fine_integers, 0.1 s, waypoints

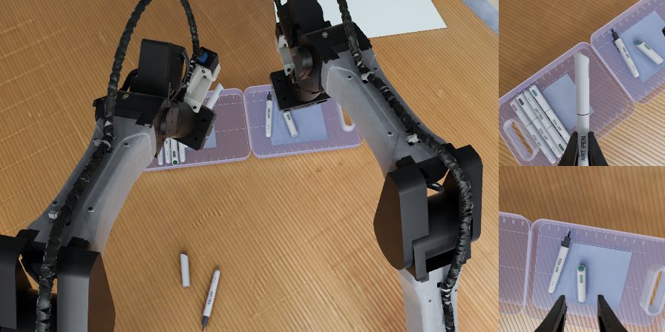R 506 -101 80, 29 9 -95, 19 -98 -3, 31. L 465 70 103, 42 -29 -86, -56 -83 1, 11. Camera 76 22 798, 39 -4 -92, -10 -99 0
50557,-10104,8018,-30307,-2812,-4639,3140,46522,7001,10305,27601,-8407,7531,1122

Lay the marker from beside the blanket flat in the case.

49432,-10470,5443,-30861,-2990,-3420,3220,48219,8837,9805,29551,-4268,7429,0
